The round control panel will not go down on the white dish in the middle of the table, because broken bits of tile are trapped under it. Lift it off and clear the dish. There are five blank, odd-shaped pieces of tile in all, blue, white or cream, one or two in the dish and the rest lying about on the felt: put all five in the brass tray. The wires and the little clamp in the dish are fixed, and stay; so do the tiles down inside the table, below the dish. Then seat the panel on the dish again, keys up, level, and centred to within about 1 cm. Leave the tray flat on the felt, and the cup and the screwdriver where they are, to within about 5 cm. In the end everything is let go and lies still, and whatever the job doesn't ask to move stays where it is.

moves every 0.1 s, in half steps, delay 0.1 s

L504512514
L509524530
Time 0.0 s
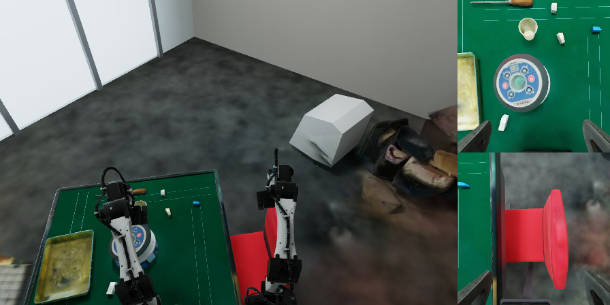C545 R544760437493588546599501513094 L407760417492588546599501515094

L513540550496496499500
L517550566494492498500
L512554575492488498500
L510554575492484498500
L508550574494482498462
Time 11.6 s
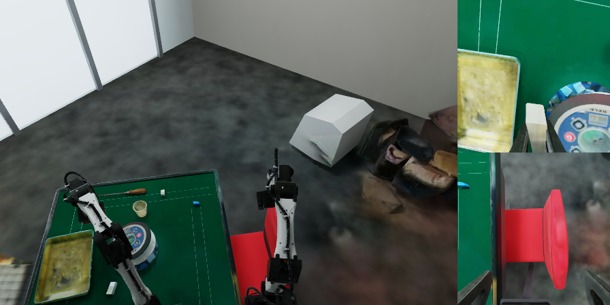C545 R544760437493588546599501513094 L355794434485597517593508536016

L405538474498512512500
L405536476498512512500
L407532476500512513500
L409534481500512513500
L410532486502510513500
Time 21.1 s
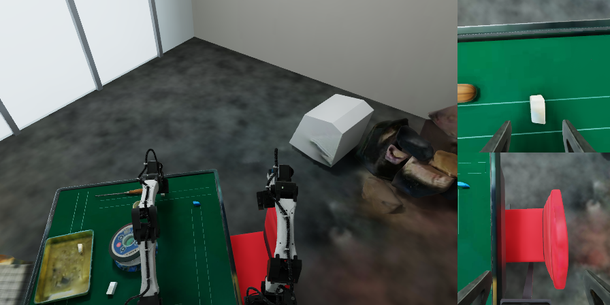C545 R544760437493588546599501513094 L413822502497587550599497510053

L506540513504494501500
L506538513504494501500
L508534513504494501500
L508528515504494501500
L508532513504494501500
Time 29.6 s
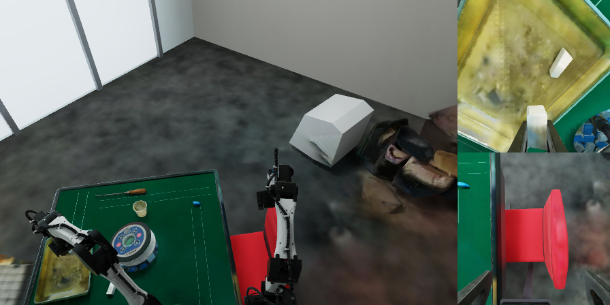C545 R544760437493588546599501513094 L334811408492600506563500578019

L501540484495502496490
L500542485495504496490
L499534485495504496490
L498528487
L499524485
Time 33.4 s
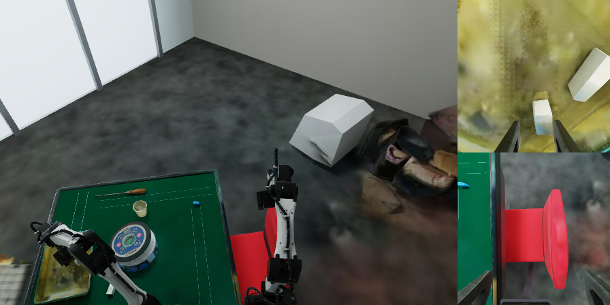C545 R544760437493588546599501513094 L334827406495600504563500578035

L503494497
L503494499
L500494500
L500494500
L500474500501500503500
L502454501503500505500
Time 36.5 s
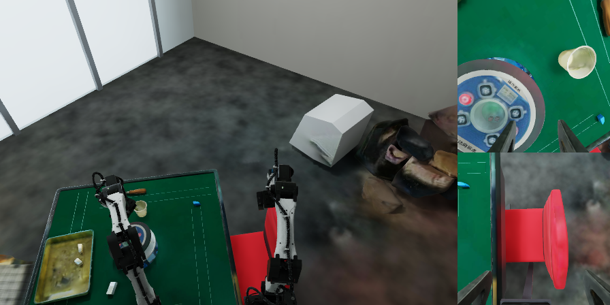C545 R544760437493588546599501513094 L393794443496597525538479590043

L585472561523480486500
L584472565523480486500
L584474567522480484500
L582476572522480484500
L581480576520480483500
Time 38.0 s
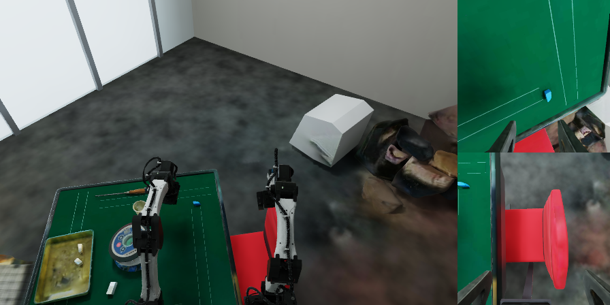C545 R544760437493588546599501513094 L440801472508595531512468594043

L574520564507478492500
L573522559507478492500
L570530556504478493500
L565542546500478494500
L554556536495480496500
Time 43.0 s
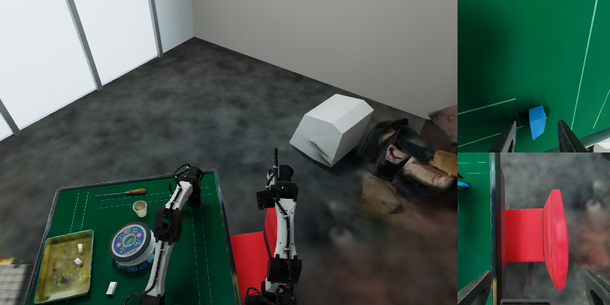C545 R544760437493588546599501513094 L459830486507596525495475597042

L503512503502500501494
L503508503502500501494
L503504503502500501494
L503506503502500501494
L504506501502500501494
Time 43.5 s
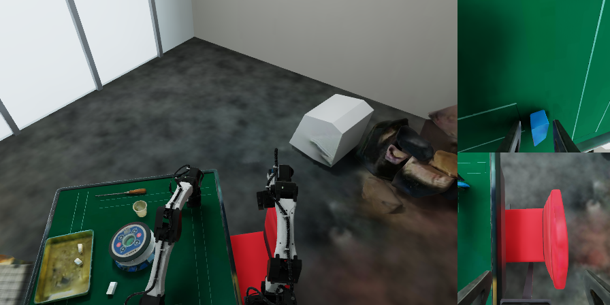C545 R544760437493588546599501513094 L459831486507596526495475597032

L504506501502500501494
L502506501500500500494
L504502501500500500494
L504502501500500500494
L504502501502500501494
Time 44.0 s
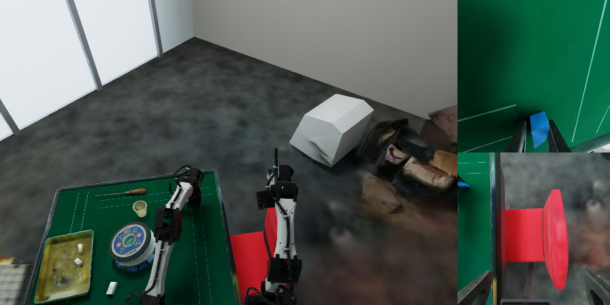C545 R544760437493588546599501513094 L459832486507596526495475597021

L504502501502500501494
L504502501500500500494
L503502499500500500494
L503502499500500500495
L503502499500500500495
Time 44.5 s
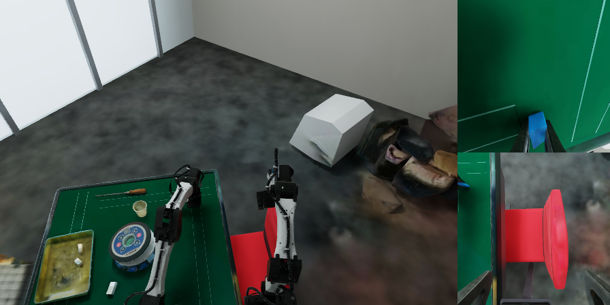C545 R544760437493588546599501513094 L459832486507596526495474596015

L503482499500500500507
L503462499
L499432497504498499500
L496408494504496499500
L483398482504492499500
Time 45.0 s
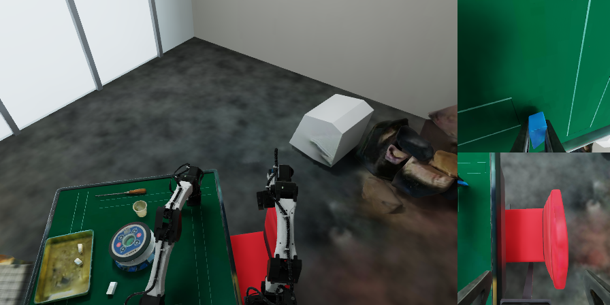C545 R544760437493588546599501513094 L460829487507596527495474596015

L473380474505490497500
L457376463507488498500
L447366456508486496500
L433374447508484496500
L427388445507484498500
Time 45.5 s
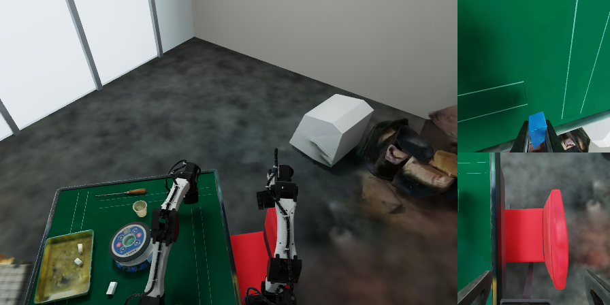C545 R544760437493588546599501513094 L454815481506596527490474596015

L427406439503486497500
L433414441503486497500
L434414439503488497500
L436412437505488497500
L437412434505490497500
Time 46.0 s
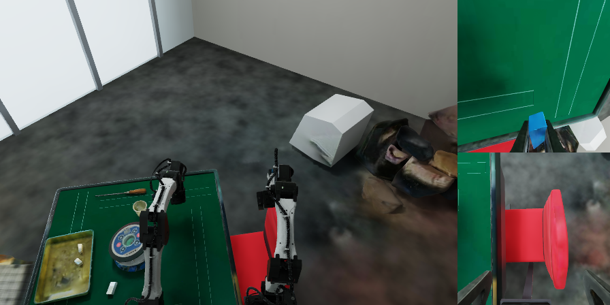C545 R544760437493588546599501513094 L442806473503596526482475595015

L438414432505490497500
L437422429503492497500
L435430429503494497500
L434440424501494498500
L437446423501496496500
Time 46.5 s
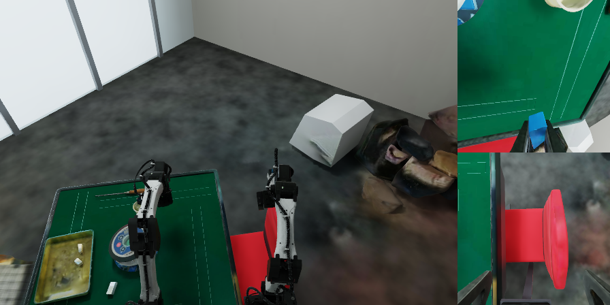C545 R544760437493588546599501513094 L428797463500596527473474593015

L439452422499496496500
L441458422499498496500
L441462422501498496500
L443466423501498496500
L445466423501498498500
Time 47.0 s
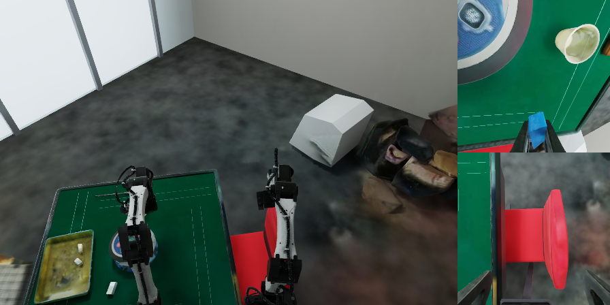C545 R544760437493588546599501513094 L411795450498597523464478591015

L446466426501498498500
L446468426501498498500
L445470423499498497500
L445470422499498497500
L449470423499498497500
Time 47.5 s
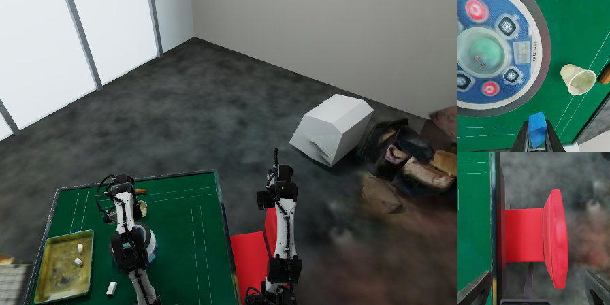C545 R544760437493588546599501513094 L398794439496598520458480589015

L452472421501500498500
L453472424501500498500
L453472424501500498500
L452472426499500497500
L454478426499500497500
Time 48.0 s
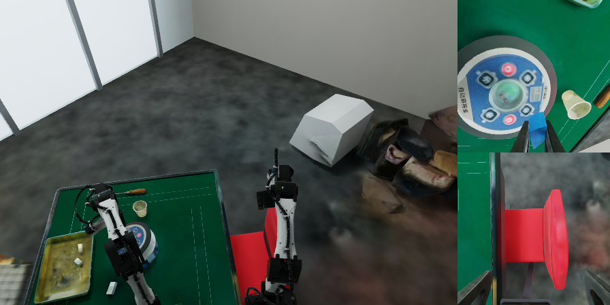C545 R544760437493588546599501513094 L383793427493598517452482586015

L454482426499500497500
L456486429499500497500
L458492430497498495500
L459500430496498494500
L459508432496498494500
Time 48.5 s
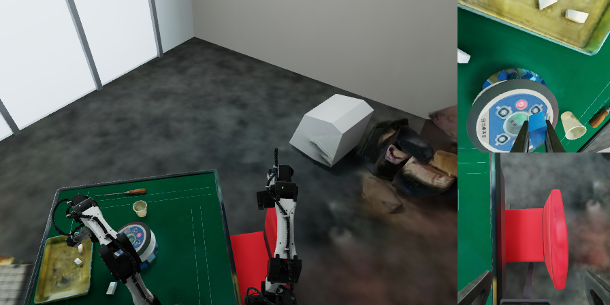C545 R544760437493588546599501513094 L367793413492599513445485582015

L458518436494500494500
L455528437492500491500
L454534441490498491500
L449534442492498493500
L447530443493498496500
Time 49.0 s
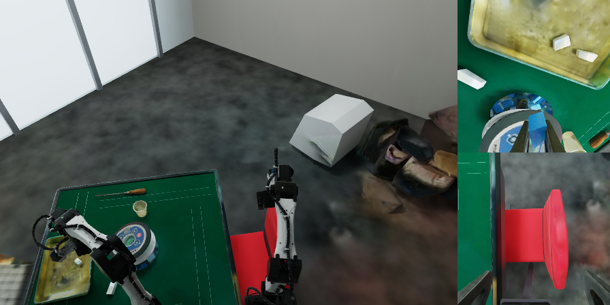C545 R544760437493588546599501513094 L356800401495600507439492579015

L442524446494498498500
L439530449494498498500
L436534456496496501500
L441544466497498503500
L450548473497498503500
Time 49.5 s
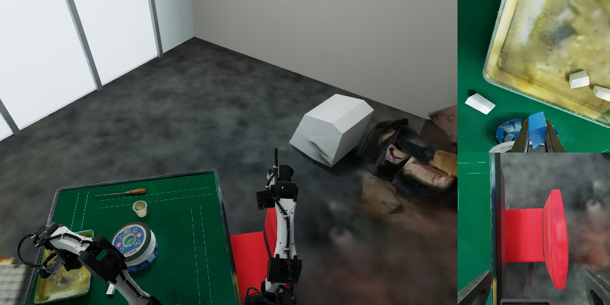C545 R544760437493588546599501513094 L348809391502600502435500576015

L465532485
L478538489499502502500
L488540492
L493546489498504499500
L495534490
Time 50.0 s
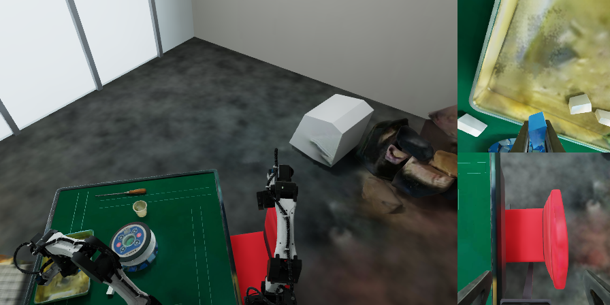C545 R544760437493588546599501513094 L343818389501600501434500575015

L494528492
L494522492
L496522492
L496522492
L497520491
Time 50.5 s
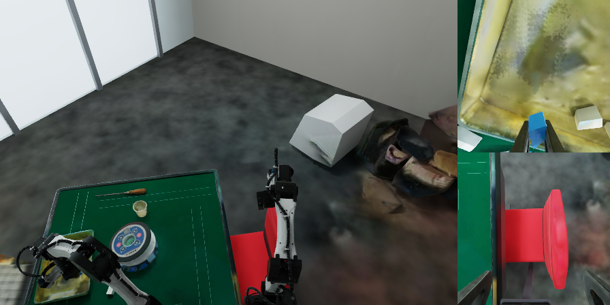C545 R544760437493588546599501513094 L342823389501600500434501575015

L499518491
L499518491
L499518491
L499512491498502499517
L499508489498502499517
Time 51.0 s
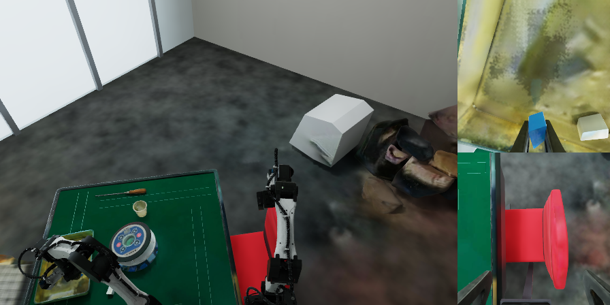C545 R544760437493588546599501513094 L342827389501600501434500575018

L499504489498502499510
L501502490
L501502490
L501502490
L501502490
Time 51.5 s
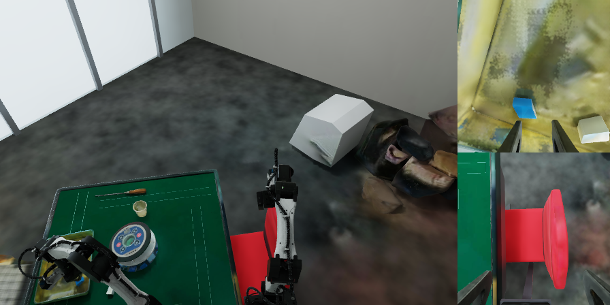C545 R544760437493588546599501513094 L342827389501600500434500575031

L501502490
L501502490
L502502492
L502502494
L503502497
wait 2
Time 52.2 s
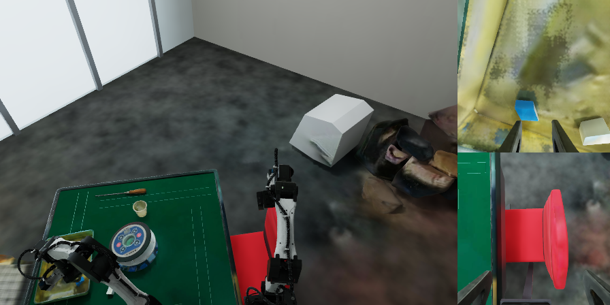C545 R544760437493588546599501513094 L342827388501600500435501576031

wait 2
L503482499500498500500
L503462499500496500500
L509436497500486500500
L518412495500476500500
L537400491501468503525
L557394487503464505525
L576404485503460505513
L595428480502460501500
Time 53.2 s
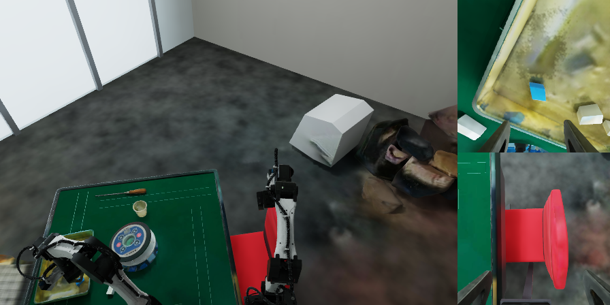C545 R544760437493588546599501513094 L347816386500600500425500566056

L604456479499460497500
L605470481499460496500
L600476484501460498500
L596480483501458503500
L591494485501458503500
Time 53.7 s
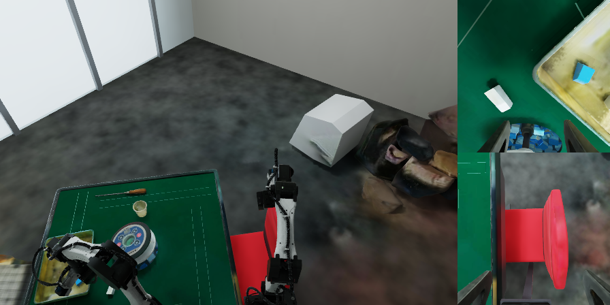C545 R544760437493588546599501513094 L364814382503600499414503550056

L583506489503458505500
L563526493504458508500
L545536498505460510500
L522524505505468510500
L503522511506472513500
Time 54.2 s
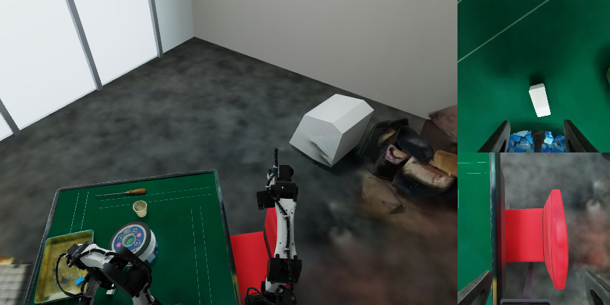C545 R544760437493588546599501513094 L380821377507600497405507531056

L495520515508474513500
L498524512507476511500
L498514512505482510500
L494508513505488510500
L494508513506492508500
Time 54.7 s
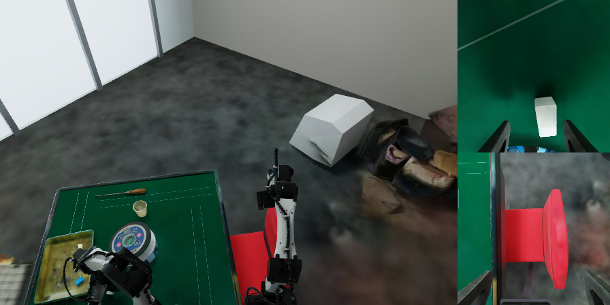C545 R544760437493588546599501513094 L381827377504600498402504520056

L495510509504492506500
L497510510503494505500
L498508508503494503500
L499512508
L502512507
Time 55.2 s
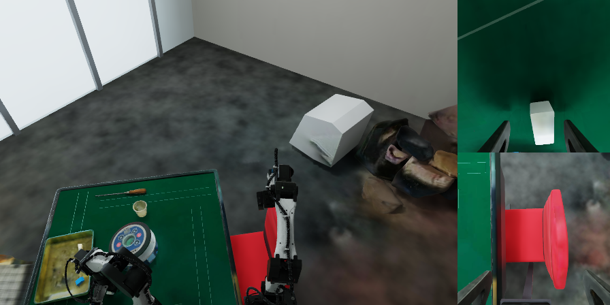C545 R544760437493588546599501513094 L381830378502600499402502518056

L502510507
L500504506
L500498506
L502496507
L503496505
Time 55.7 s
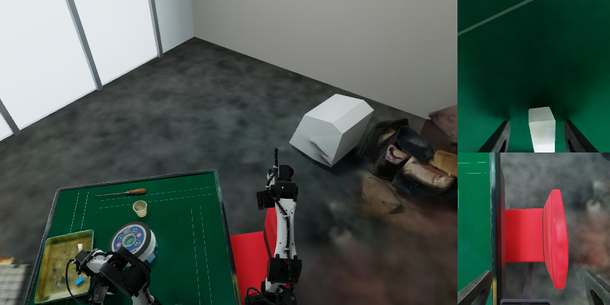C545 R544760437493588546599501513094 L381832378502600499402502518056

L503496505
L503496505
L503496505
L503496505
L503496505
L503496505
L503496505
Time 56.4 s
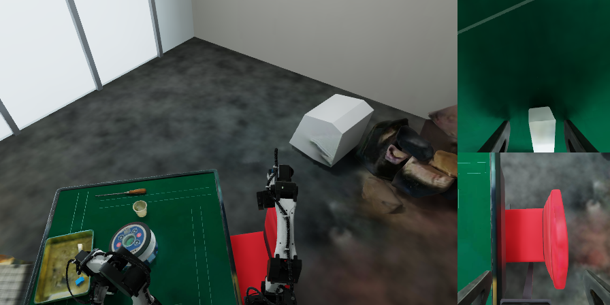C545 R544760437493588546599501513094 L381832378502600499401502517056

L503496503
L501496503
hold
hold
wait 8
L502498501500502500460
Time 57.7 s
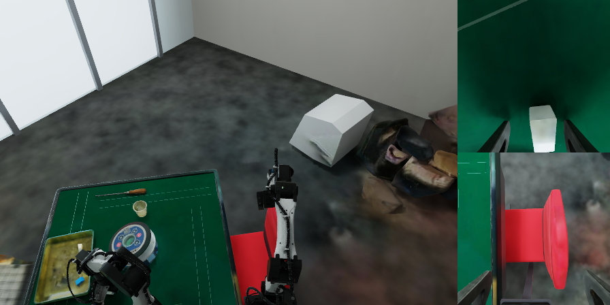C545 R544760437493588546599501513094 L381832378501600500401501516056

L502498501500502500460
L502500501500500500463
L503502499501500498479
L503502499501500498480
L503502499501500498480
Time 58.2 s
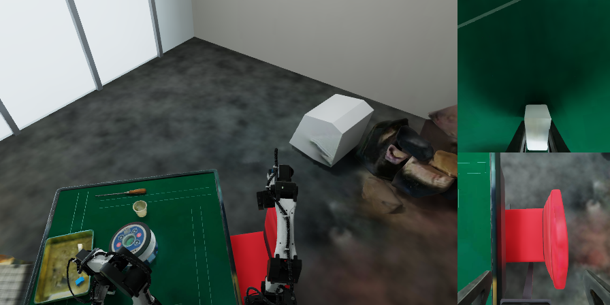C545 R544760437493588546599501513094 L381831378501600500401501516021

L503482499498502499490
L503462499498504499490
L496436499500512500490
L487414502499522502490
L471410505499530502490
L465416504498534499490
L451434501494534498490
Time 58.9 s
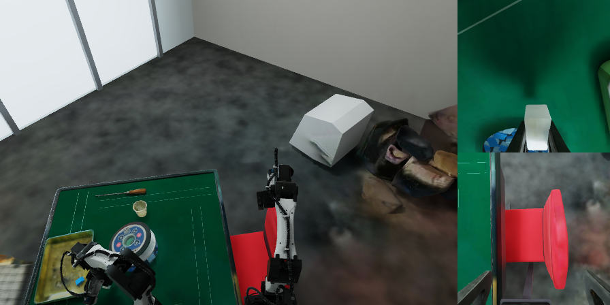C545 R544760437493588546599501513094 L378819380498600502403497525021

L439450499493534496490
L429476500492534493490
L422490500493536496490
L417498503492538498490
L414500506494538498490
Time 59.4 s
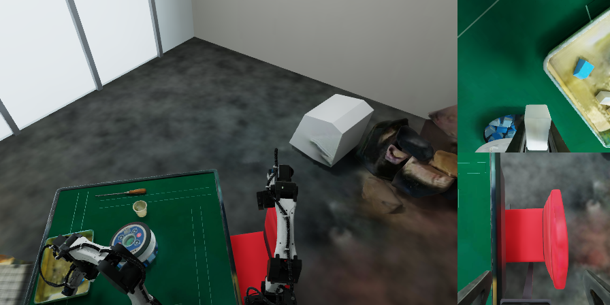C545 R544760437493588546599501513094 L363809383497600502410496544021

L409502509496538501490
L407506508496536501490
L408508506496536501490
L405512507496536499490
L408520506494536498490
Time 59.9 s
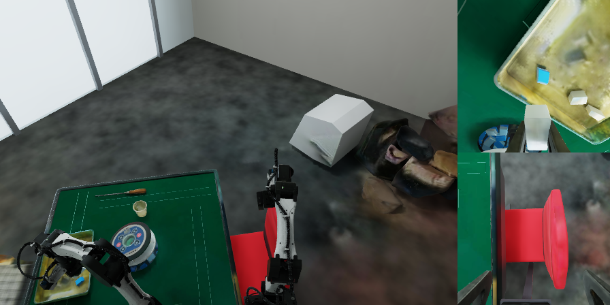C545 R544760437493588546599501513094 L347809386495600503420495559021

L410528505494536498490
L421546504494536498490
L428556502496536499490
L450550499496528499490
L456552499497524501490
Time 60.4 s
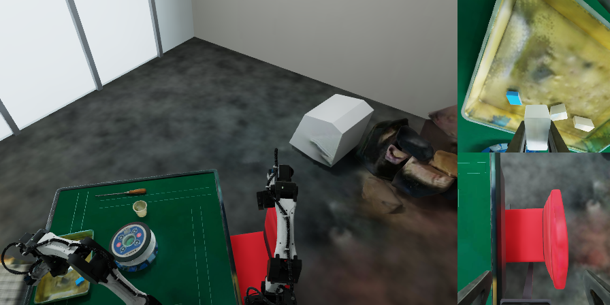C545 R544760437493588546599501513094 L332814388496600502433496574021

L460550500501520504490
L458554501502518507490
L460552500500514506490
L469554498501508504490
L478556497
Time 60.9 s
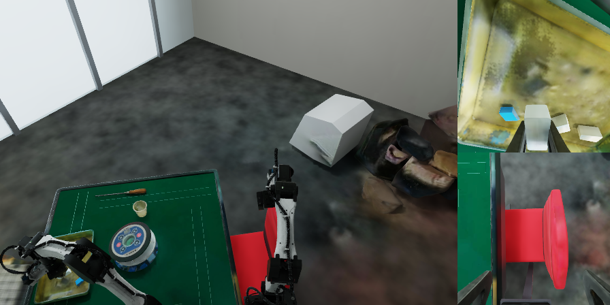C545 R544760437493588546599501513094 L329819389495600502441495580021

L480558496
L480556496
L480552496
L483552494
L483552494
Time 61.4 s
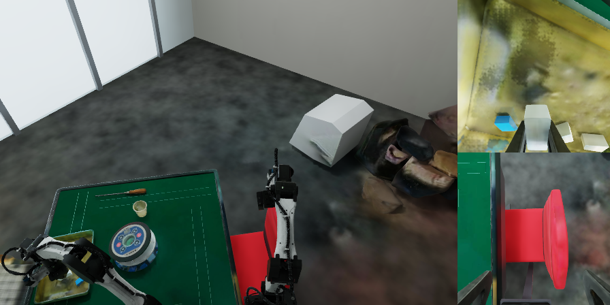C545 R544760437493588546599501513094 L328823389494600503441494581021

L485550495
L485544495499502497519
L485540495499502497519
L485536493498502499516
L483532494
